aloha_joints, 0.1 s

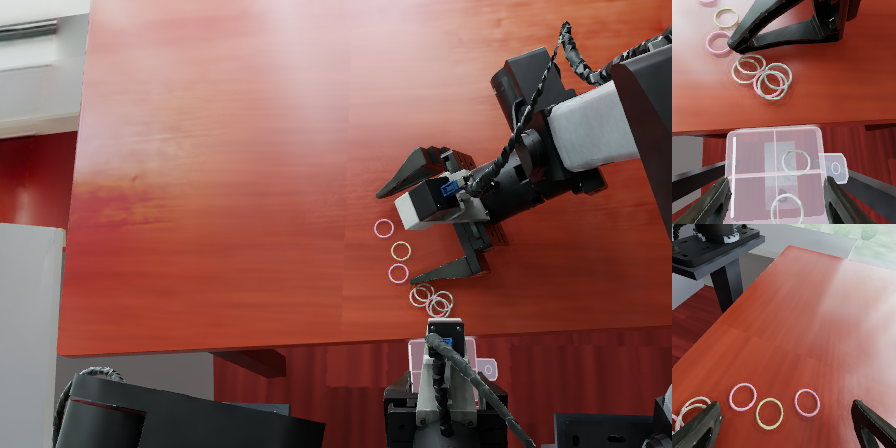R joints 21 116 46 -15 -65 -92, 215 15 18, -29 86 -42, 92 37 12, 93. L joints -99 108 46 -36 -39 -102, 68 -24 -4, 64 1 -77, 1 -100 0, 67. Camera 3 -15 724, 30 14 -94, 4 -99 -13
[-1.726, 1.879, 0.804, -0.637, -0.684, -1.783, 0.72, 0.367, 2.019, 0.800, -0.265, -1.138, -1.604, 1.00]

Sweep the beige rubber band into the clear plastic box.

[-1.726, 1.879, 0.804, -0.636, -0.684, -1.783, 0.68, 0.372, 2.018, 0.797, -0.229, -1.113, -1.577, 1.00]
